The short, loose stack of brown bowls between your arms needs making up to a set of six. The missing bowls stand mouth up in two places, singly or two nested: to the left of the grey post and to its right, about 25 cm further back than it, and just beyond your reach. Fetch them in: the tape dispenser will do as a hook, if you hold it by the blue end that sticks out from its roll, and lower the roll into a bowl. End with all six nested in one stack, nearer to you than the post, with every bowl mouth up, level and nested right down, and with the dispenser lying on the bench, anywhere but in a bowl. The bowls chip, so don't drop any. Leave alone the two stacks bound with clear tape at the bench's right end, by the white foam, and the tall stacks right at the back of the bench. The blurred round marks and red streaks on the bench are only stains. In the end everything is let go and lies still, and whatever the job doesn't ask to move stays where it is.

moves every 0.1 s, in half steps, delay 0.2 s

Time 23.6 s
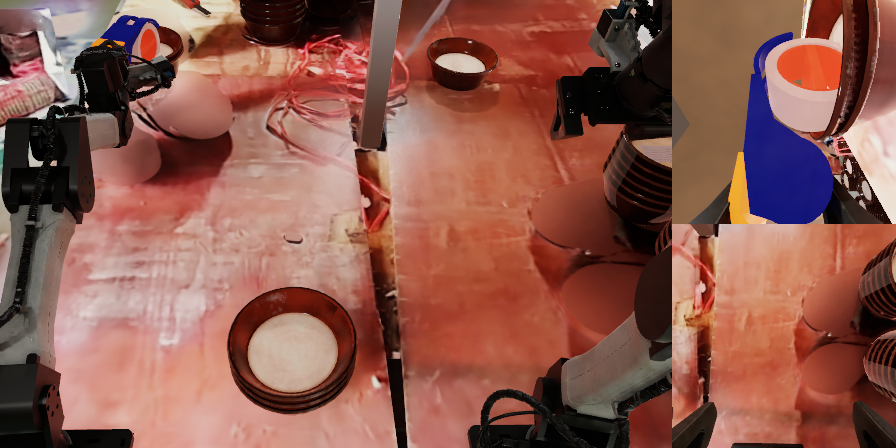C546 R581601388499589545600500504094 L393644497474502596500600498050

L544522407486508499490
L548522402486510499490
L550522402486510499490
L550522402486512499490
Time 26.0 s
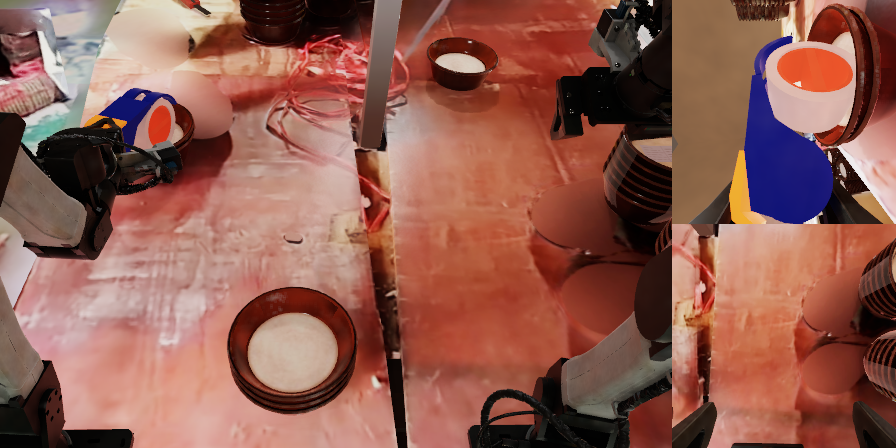C546 R581601388499589545600500504094 L414637429486513598499599487050

L507442513486502501490
L507450509484502500490
L507464505482502500490
L506476503480502500490
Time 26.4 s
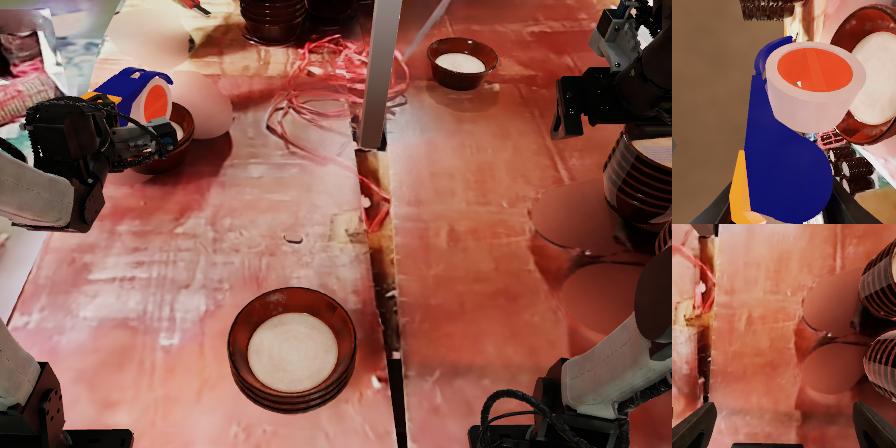C546 R581601388499589545600500504094 L414625431486514598499599486050

L506484501482502500490
L506490501484502502490
L506492501488502501490
L506494501492502501490
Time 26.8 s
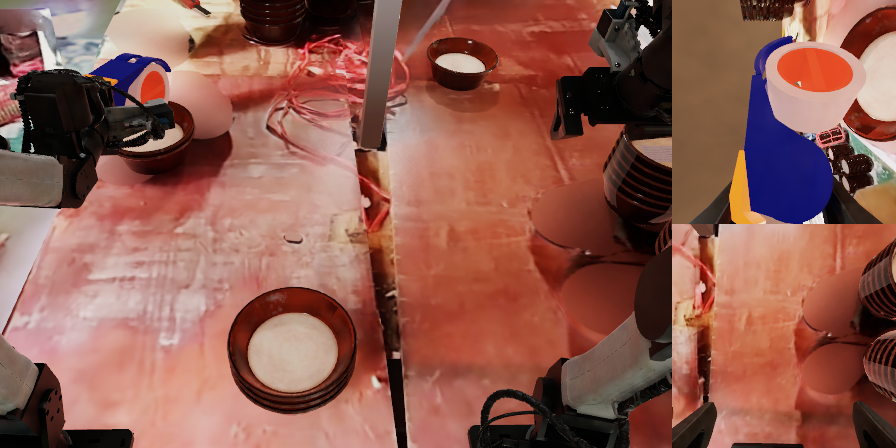C546 R581601388499589545600500504094 L414621431485519597499598481050

L506492503494502501490
L506490503
L506486503
L506484503
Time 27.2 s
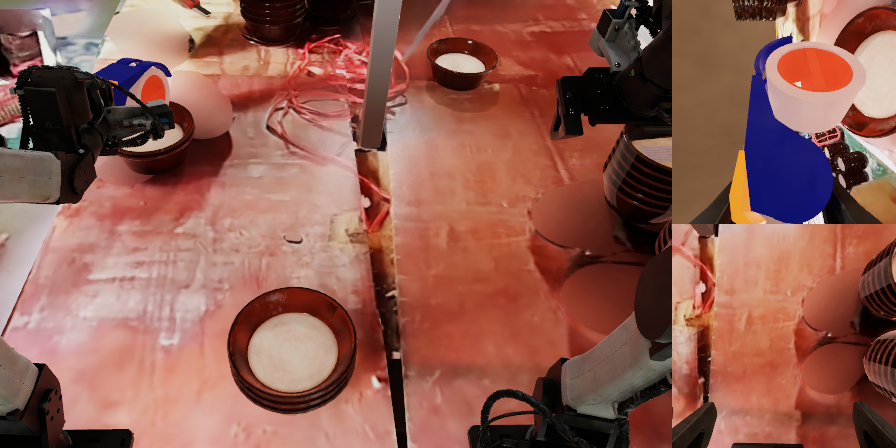C546 R581601388499589545600500504094 L414622431485522597499598478050

L506484503
L506484503
L504490502
hold
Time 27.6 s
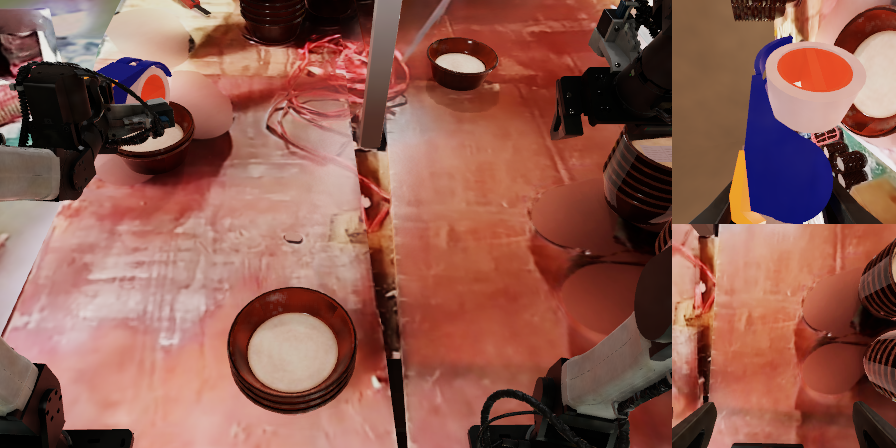C546 R581601388499589545600500504094 L414620431486522597499598478050

L502506500
L502506500
hold
hold
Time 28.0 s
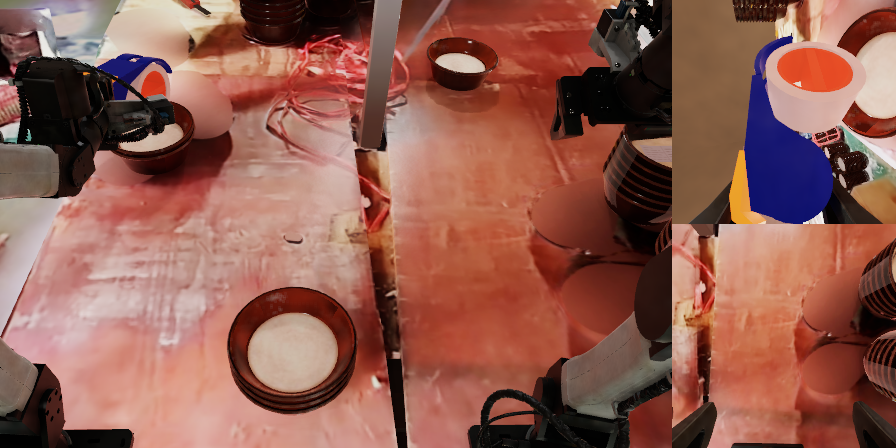C546 R581601388499589545600500504094 L414620431486522596499597477050

hold
L508500501501500494490
L518498500501498490490
L540494496502492478490
L556492494504484463490
L571486488504474447490
L575482486507466437490
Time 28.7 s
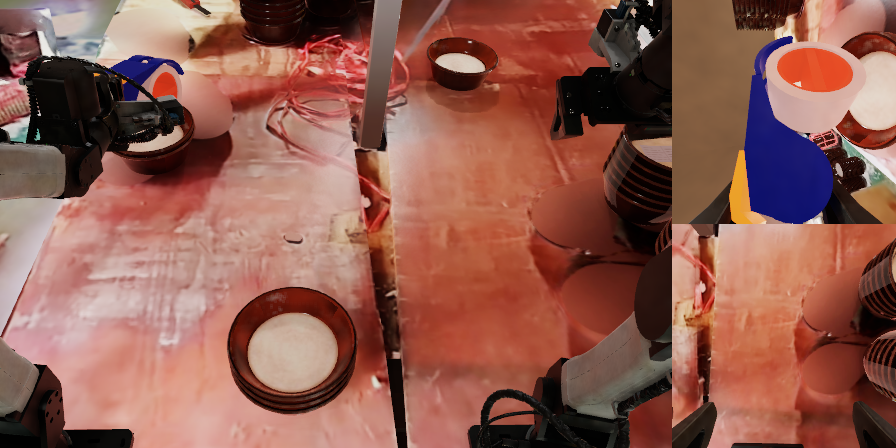C546 R581601388499589545600500504094 L422620431490523597504597477050

L575480484507458429490
L571484484506454425490
L569496485502450423490
L567514487498450426490
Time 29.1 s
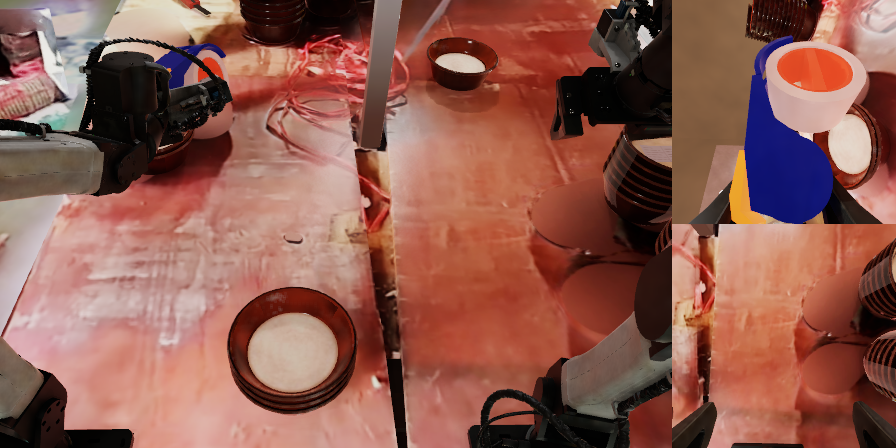C546 R581601388499589545600500504094 L442613429490522597534592482050

L567552489494450428490
L567582487491450431490
L565614485489450433490
L565628485491450435490
